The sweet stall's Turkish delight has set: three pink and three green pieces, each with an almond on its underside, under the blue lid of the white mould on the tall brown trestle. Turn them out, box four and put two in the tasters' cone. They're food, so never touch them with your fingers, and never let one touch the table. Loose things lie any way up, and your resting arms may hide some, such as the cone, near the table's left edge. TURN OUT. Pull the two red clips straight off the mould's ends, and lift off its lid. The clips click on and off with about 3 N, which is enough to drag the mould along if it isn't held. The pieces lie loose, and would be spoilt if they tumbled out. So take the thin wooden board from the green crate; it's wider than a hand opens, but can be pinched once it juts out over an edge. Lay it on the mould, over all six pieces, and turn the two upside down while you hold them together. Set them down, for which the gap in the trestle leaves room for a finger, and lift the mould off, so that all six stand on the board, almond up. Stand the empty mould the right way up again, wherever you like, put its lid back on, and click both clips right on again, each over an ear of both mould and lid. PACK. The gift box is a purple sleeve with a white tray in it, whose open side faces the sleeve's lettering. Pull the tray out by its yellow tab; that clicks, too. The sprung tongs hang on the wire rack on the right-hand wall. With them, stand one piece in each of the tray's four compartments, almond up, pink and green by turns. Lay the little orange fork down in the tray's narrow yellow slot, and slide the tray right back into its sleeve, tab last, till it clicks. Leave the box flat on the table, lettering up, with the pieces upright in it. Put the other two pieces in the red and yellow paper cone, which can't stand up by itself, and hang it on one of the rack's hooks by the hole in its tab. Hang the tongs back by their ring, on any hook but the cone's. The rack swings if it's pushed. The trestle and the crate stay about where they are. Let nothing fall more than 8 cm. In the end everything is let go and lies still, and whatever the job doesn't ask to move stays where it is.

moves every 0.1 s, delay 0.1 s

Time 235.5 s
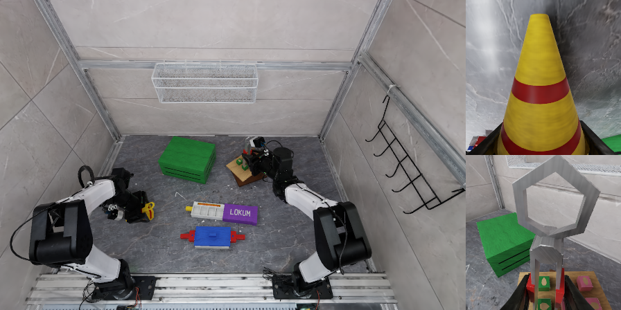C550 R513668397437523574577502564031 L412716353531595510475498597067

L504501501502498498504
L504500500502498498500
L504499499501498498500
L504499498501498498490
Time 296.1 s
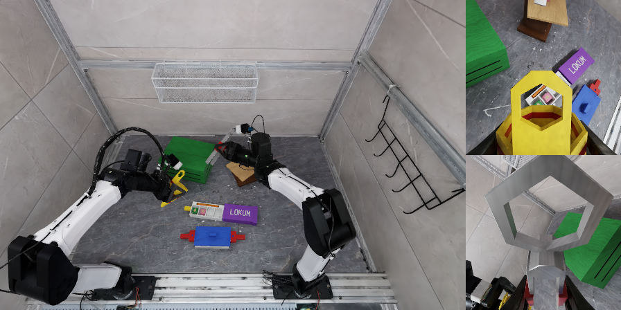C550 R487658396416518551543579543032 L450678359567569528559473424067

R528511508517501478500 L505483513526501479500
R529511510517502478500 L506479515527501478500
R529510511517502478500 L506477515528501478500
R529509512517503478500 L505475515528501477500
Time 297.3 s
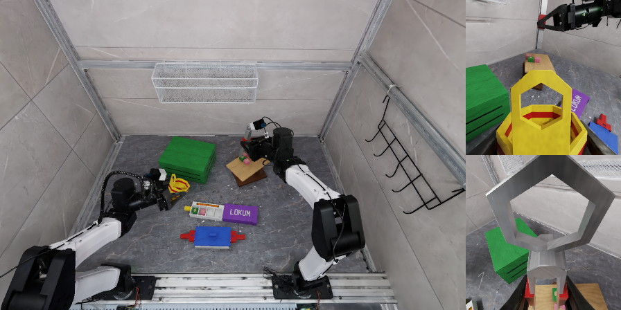C550 R512659405433531568574515566032 L451677361587516547549486414067

R512521502503502493500 L498490506504499499500
R507522501501502495500 L499494505503499499500
R504523500500502498500 L499497504
R503522500 L500498503
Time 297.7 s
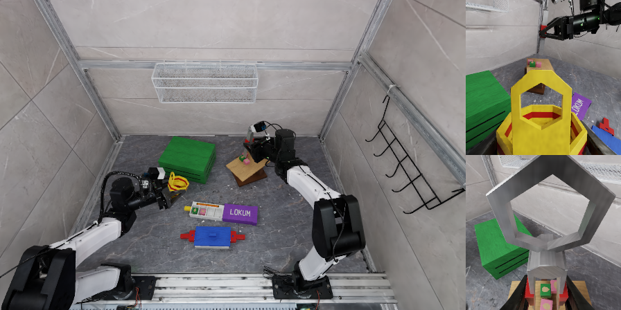C550 R514661406436531570575506566032 L451675362587513548549488414067

R502523500 L500498502
R502523501 L500498501
R502521501497502499500
R502521501497502499500
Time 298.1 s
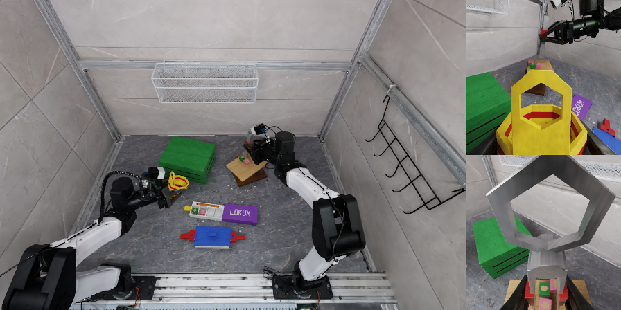C550 R514663405436530571575504566032 L451674362587512548549489414067

R502521501496502499500
R502521501496502499500
R502521501495502500500
R502521500495502500500
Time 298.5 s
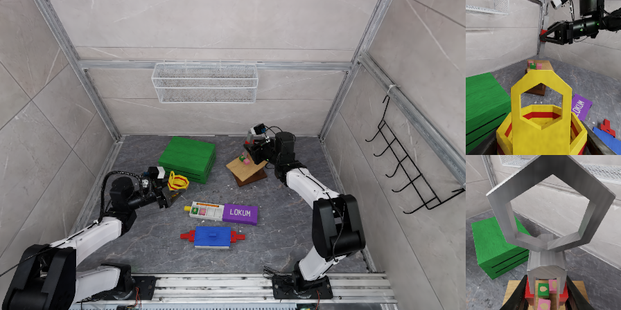C550 R515663406436530571575503566031 L451674362587512548549489414067

R501520500495501500500
R501515501496501500500
R500509502
R500503501
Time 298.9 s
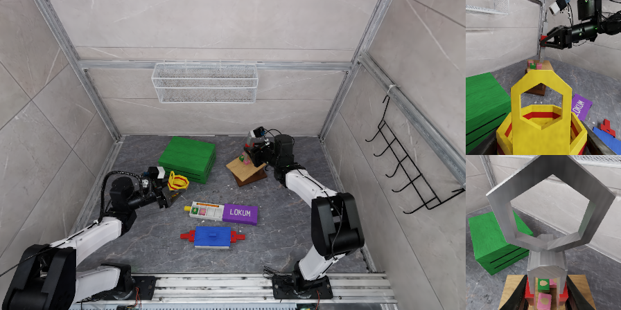C550 R515667406437533571576504565031 L451674362587512548549489414067

hold
hold
hold
hold
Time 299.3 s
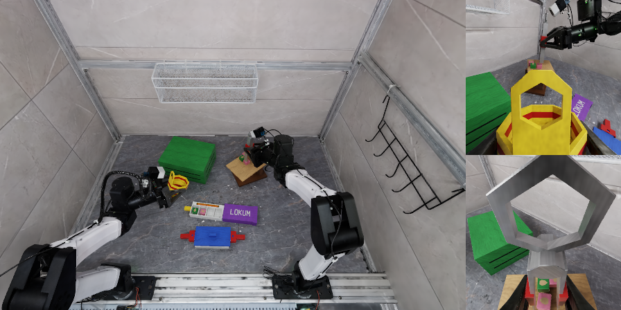C550 R515668406437533571576505565031 L451674362587512548550489414067

R497501500500503500500
R495502501500507500500
R494503501500509501500
R494501500501507501500
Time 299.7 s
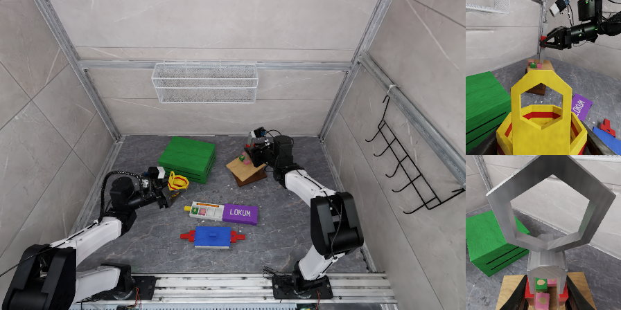C550 R515669406440533573579506561031 L451674362587513548550489414067

R497498500501504501500
R500495501502503500500
R500494501
R499494500
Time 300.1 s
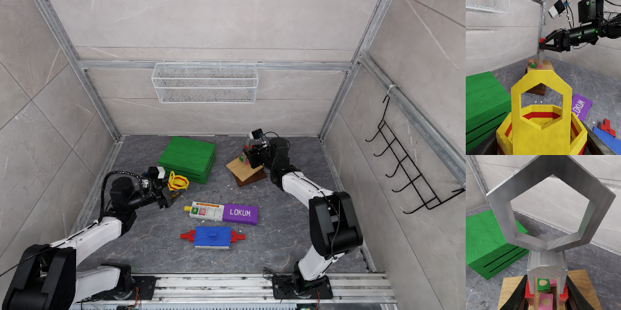C550 R515670406444534576581506558031 L451674362587513548550489414067

R498494499
R498495499
R498495499
R498495499
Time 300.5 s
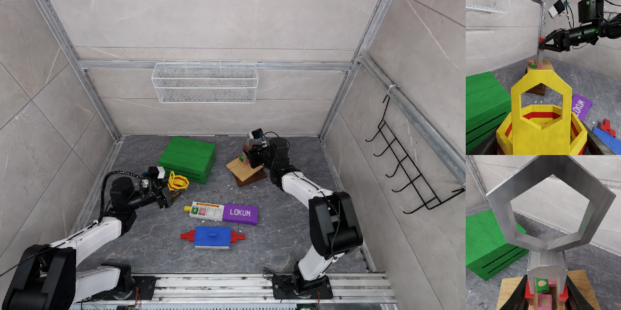C550 R514670407444534576582506557031 L451674362587512548550489414067

R499496499
R499496499
R500496500
R500496499
R500496499
R500496500
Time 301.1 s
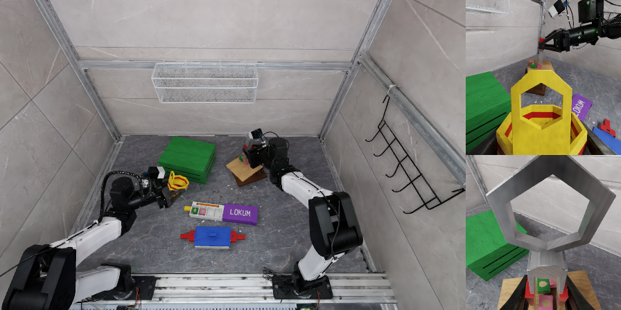C550 R514670406444533576582505557031 L451674362587512548550489414067

R500497500
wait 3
R500500502502500501500
R499501503504500501500
R499506503503500501500
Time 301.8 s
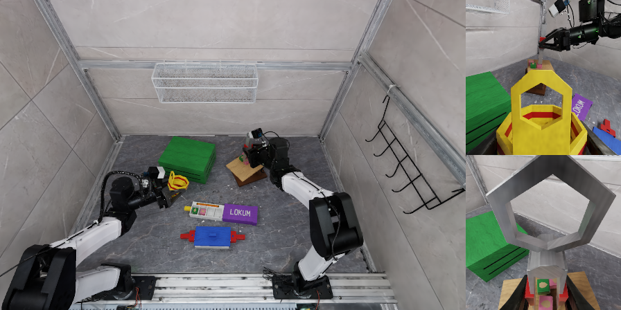C550 R514668406444532577582505558031 L451674362587512548550489414067

R500513502
R500516501
R500519501
R500521500496500499500
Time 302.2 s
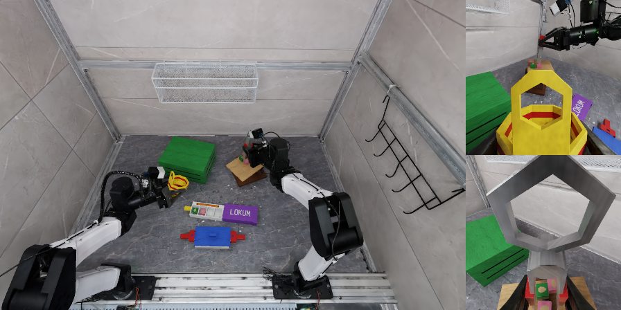C550 R514667407444528578582503558031 L451674362587512548550489414067

R500524500495500499500
R500526500494500499500
R500527499494500499500
R500525500494500499500
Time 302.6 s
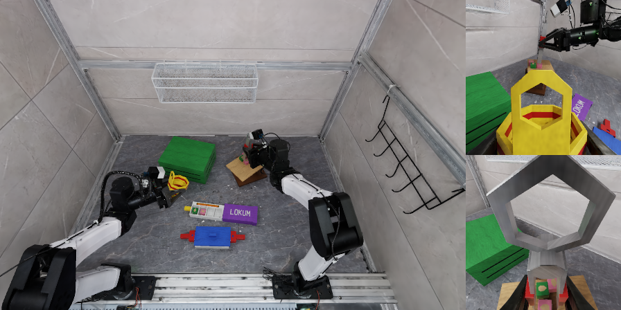C550 R514668406444528578582503558031 L451674362587512548550489414067

R500523501495500499500
R500521501495500499500
R500521501495500499500
R500521501495500499500
R500521501495500499500
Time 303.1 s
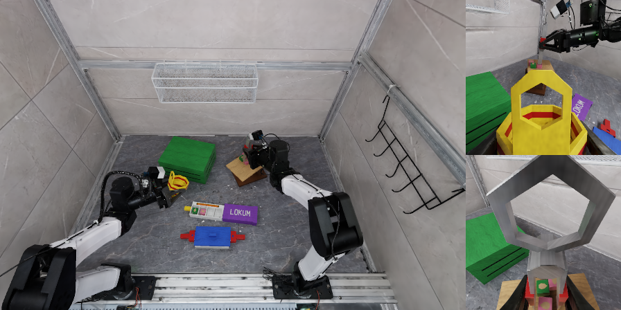C550 R514670406444529578582504558031 L451674362587512548550489414067

R500519501496500499500
R500512500
R500503500
R500498500
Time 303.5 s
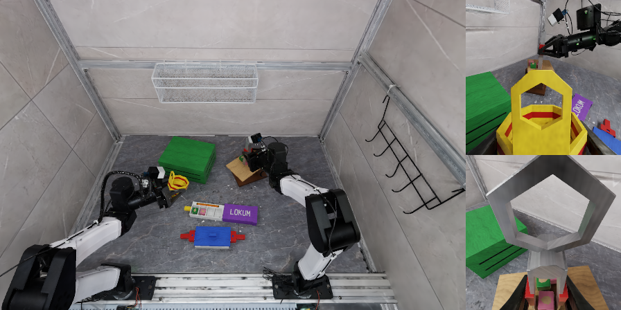C550 R514675406444533576582505557031 L451674362587512548550489414067

R500497500
R500498500
R500498500
R500498500
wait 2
R500499500500500500492
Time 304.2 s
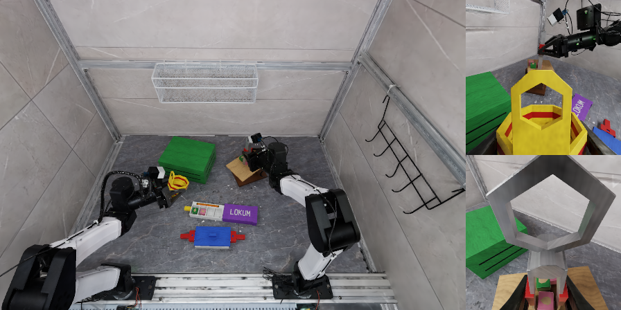C550 R514675406444533576582505557031 L451674362587512548550489414067

R500499500500500500492
R500499500500500500492
R500499500500500500494
R500499500500500500494
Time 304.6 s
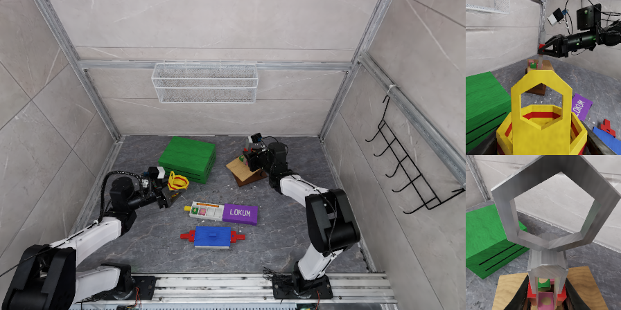C550 R514675406444533576582505557026 L451674362587512548550489414067

R500499500500500500494
R500499500500500500505
hold
R502488499
R504477499
R504466498
R504457497
R498455490502496500500
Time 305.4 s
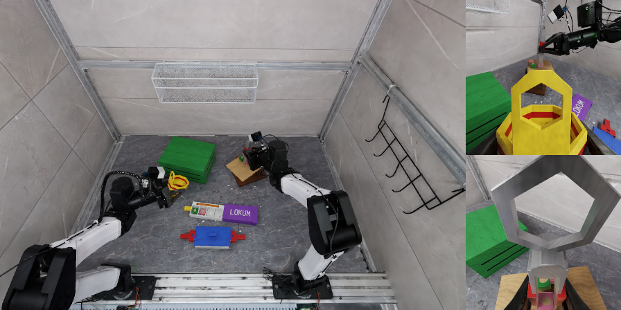C550 R514671406444534576582506557026 L451674362587512548550489414067

R494461483501493500500
R487471472499487499500
R482478464499482499500
R484484470499484499500
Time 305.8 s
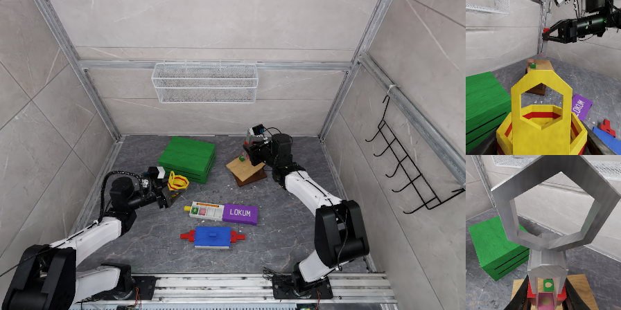C550 R513661402440532574579506561026 L451674362587512548550489414067

R480487466500482499500
R477492461501480498500
R479493465501482499500
R479502462501480499500
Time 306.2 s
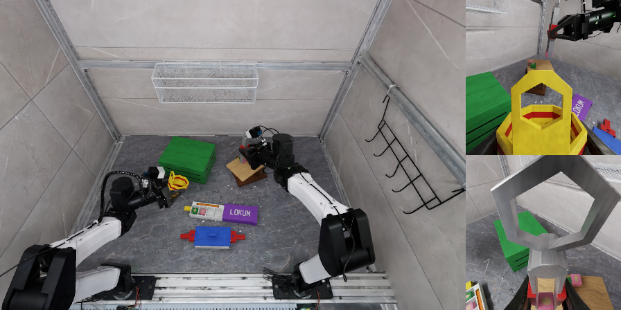C550 R508657394430532564569506572026 L451674362587512548550489414067

R479515460500479498500
R483519466499483498500
R482524467499483498500
R484525469501483499500
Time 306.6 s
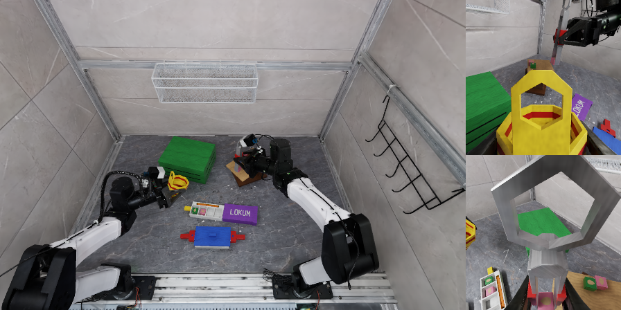C550 R502661385421533552557507582026 L451674362587512548550489414067

R484525470502484500500
R484527470503484500500
R483527472504484501500
R483529473504484501500
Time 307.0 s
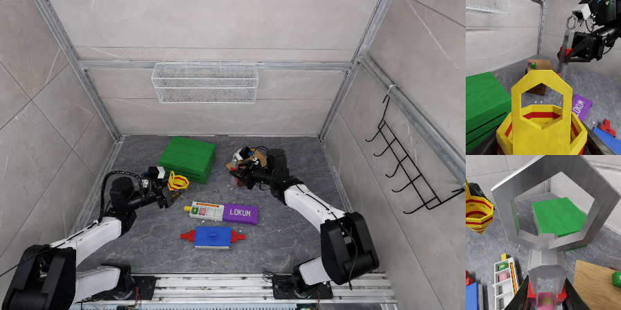C550 R498671376416535541547508588026 L451674362587512548550489414067

R483533474504484501500
R484533476503485501500
R486530478503486501500
R488523481503487501500
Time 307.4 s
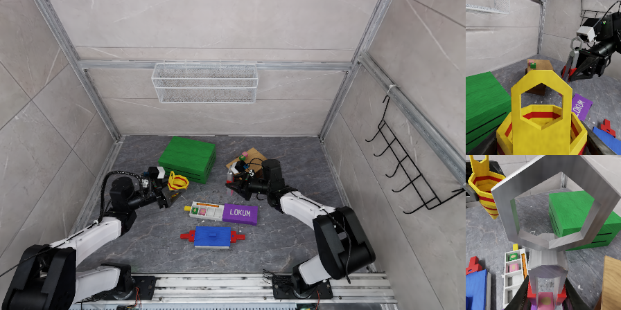C550 R494681369412535531536507593026 L451674362587512548550489414067

R491514486503490501500
R493513488502492501500
R495514489501493501500
R496517490500493500500
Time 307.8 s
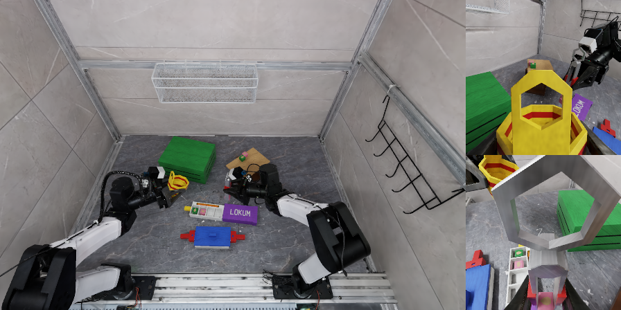C550 R492685367409533527530505595026 L451674362587512548550489414067

R496518490500494500500
R496516490500494500500
R496515490500494500500
R497514491500494500500
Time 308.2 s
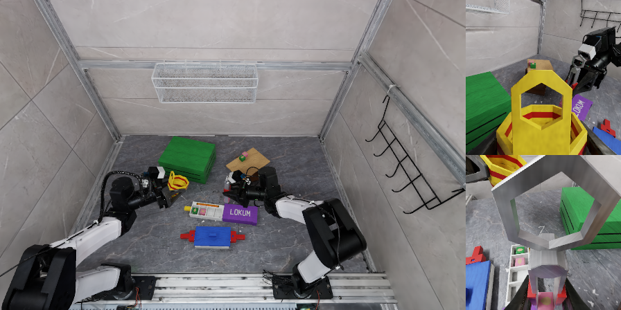C550 R491689366409533525528505596026 L451674362587512548550489414067

R497514491499495500500
R498512491499495500500
R498510491499495500500
R498508492499496500500
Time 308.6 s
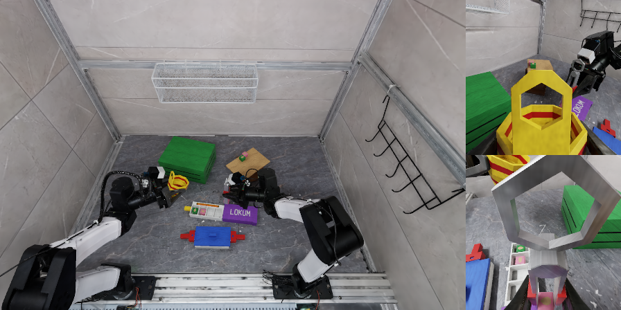C550 R491691365409533524527504596026 L451674362587512548550489414067

R498507492499496500500
R498508492498496500500
R498508492498496499500
R499508493498497499500
